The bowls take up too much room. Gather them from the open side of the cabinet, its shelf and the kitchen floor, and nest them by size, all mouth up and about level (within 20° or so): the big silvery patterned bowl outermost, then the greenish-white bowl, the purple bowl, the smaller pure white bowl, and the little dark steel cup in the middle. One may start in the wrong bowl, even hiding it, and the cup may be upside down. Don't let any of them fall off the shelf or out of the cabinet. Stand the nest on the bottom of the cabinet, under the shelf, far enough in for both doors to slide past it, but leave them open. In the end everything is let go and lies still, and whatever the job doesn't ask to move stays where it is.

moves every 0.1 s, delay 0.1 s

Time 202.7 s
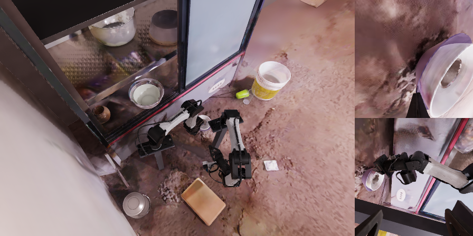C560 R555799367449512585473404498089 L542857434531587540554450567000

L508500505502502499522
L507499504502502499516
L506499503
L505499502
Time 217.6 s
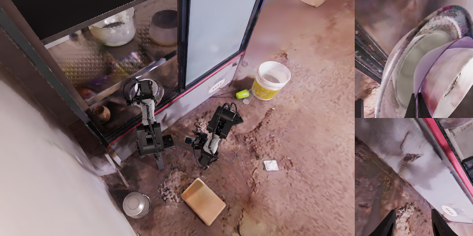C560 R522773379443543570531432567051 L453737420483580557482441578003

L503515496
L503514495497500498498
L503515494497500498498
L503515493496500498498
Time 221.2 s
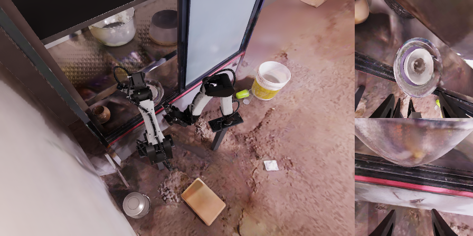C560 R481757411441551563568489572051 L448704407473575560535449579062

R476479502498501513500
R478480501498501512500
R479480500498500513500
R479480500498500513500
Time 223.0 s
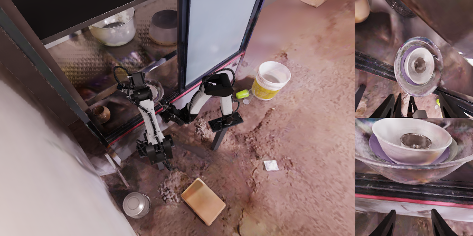C560 R473752412436545563570499571051 L448705407473576560535450579062

R484501515501497498500
R483501516501497499500
R482500516501497499500
R481499515
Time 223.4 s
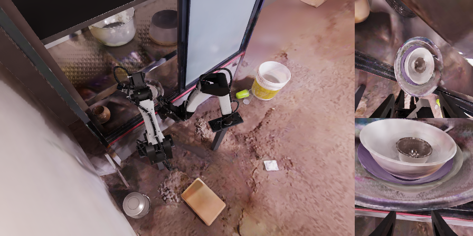C560 R469752418437546563570498571051 L448705407473576560534450579062

R480499515
R480500515
R480499518
R481498520500500500500
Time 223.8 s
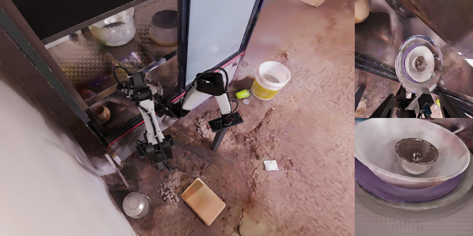C560 R464754422437547561569497573051 L448705407473576560535450579062

R482498520500500500500
R481497520
R481497519
R480496519
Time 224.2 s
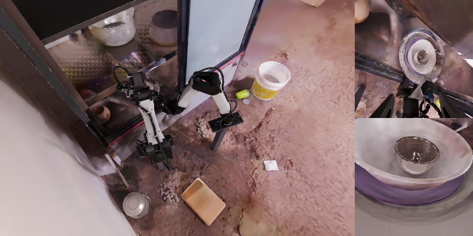C560 R458754429437548561569498572051 L448705407473576560535449579062

R480496519
R480495519501500502500
R481494519
R485493516501500503500
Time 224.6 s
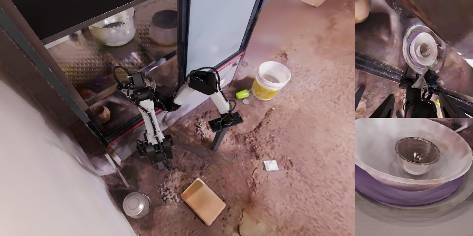C560 R452754435437548562569498572051 L448705407473576560535449579062

R489491512501500503500
R493492507
R495493504
R502483499502503505500
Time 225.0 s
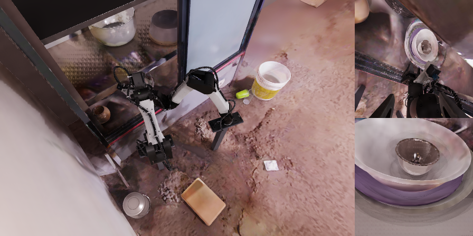C560 R450754437437547562569499572051 L448705407473576560535449579062

R509473493502505508500
R521473484502505508500
R530472480502506507500
R528472479501506507500
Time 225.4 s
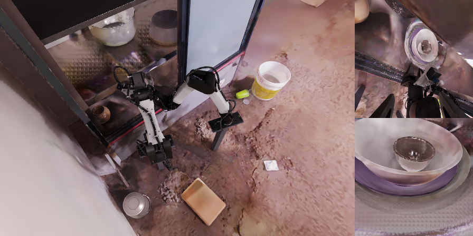C560 R453753436438547563570498571051 L448705407473576560535449579062

R522476482501505506513
R521484486501504504513
R521491488501503501508
R519492489
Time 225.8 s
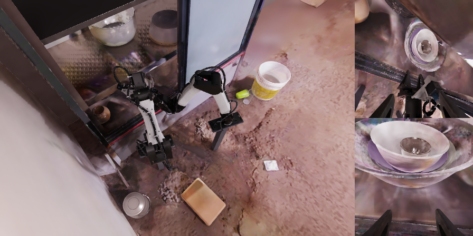C560 R458750429437546563571499571063 L448705407473576560535449579062

R516490491501502501500
R515489493
R513488494
R513489493501502501500
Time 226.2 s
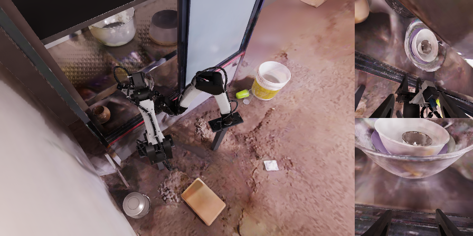C560 R461751426437547562570499572063 L448705407473576560535449579062

R512489491
R513489491
R513490494
R513491498501502501500
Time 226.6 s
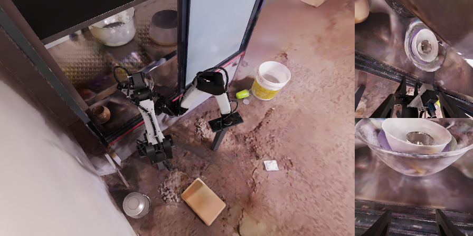C560 R461750423436546561569499573063 L448705407473576560535449579062

R513492500
R511492500
R509489500501503501500
R508489501501503502500
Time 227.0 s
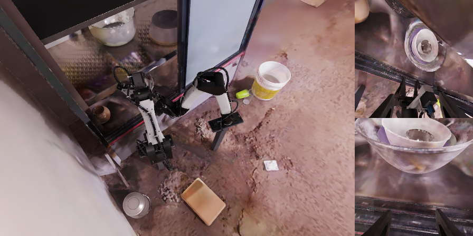C560 R462751423436547561569498573063 L448705407473576560535449579062

R507491500
R506497500
R504501500
R503502500
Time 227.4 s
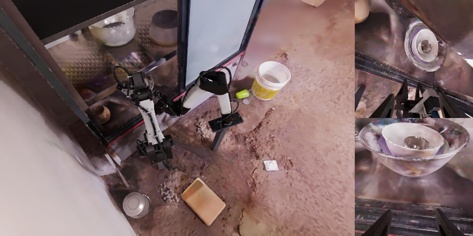C560 R464748423436545563570500571063 L448705407473576560535449579062

R502501500
hold
hold
hold
